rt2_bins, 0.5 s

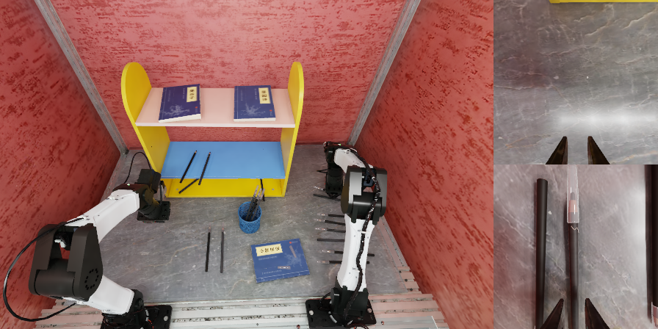R 419 -402 31, -8 -20 -98, -96 29 2, 19. L 310 281 79, 23 0 -97, -1 -100 0, 19. Camera -125 -22 855, 66 -2 -75, -3 -100 0

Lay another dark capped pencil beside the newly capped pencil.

0 128 128 118 128 128 128 203 128 128 128 128 128 128 202
